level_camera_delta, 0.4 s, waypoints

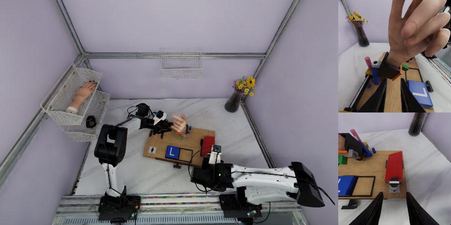R 225 743 301, 16 59 79, 98 0 -20, 44. L 13 723 479, 98 19 -10, -8 -7 -99, 28. Camera 883, 1 77 63, 100 -1 0

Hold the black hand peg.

R500500500500500500499 L507467493507503492501
